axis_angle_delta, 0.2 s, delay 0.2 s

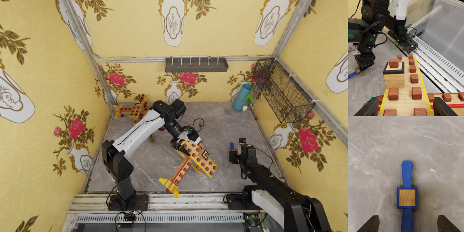R 254 -311 53, 70 -8 -71, -11 -99 0, 63. L 165 -16 300, -45 -65 -61, -75 65 -14, 62. Camera -141 58 882, 65 1 -76, 0 -100 -2

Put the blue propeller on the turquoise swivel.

right position: 1.3 -0.2 -1.3; rotation: -0.80 0.39 -0.45 0.3; gripper: 6.4
left position: 0.0 0.0 0.0; rotation: 0.65 0.76 -0.01 0.1; gripper: 2.1
